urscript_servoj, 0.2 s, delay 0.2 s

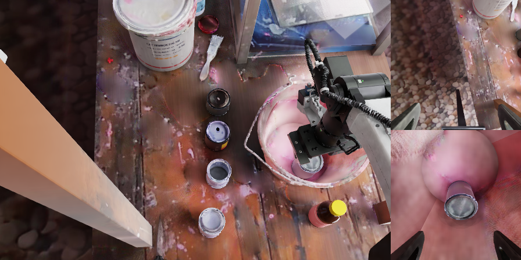R joints 15 118 104 -80 1 -9, 367 -211 124, -6 -4 -100, 42 -91 1, 84. L joints 12 78 98 -84 7 11, 278 349 316, 45 -3 -89, -1 -100 2, 94. Camera 89 6 863, 36 6 -93, 16 -99 0
servoj([0.2667, 2.0579, 1.8185, -1.3980, 0.0162, -0.1616]) # right
rq_move(28) # right
servoj([0.2134, 1.3603, 1.7131, -1.4694, 0.1235, 0.1914]) # left
rq_move(0) # left

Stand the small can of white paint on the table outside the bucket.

servoj([0.2623, 2.0692, 1.7488, -1.3214, 0.0122, -0.1772]) # right
rq_move(27) # right
